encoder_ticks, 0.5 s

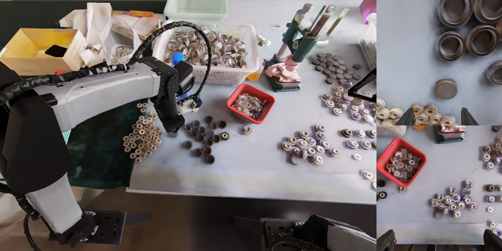R joints -12 76 99 -85 -6 -11, 268 -353 308, 48 0 -88, 0 -100 0, 93. L joints -36 118 92 -63 -1 23, 319 82 55, 2 0 -100, -86 -52 -2, 48. Camera 55 2 550, 47 4 -88, 4 -100 -2
1906,2911,3170,1084,1985,1921,93,1639,3386,3092,1327,2038,2308,48

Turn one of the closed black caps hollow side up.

1906,2911,3170,1084,1985,1921,93,1636,3400,3088,1325,2046,2319,48
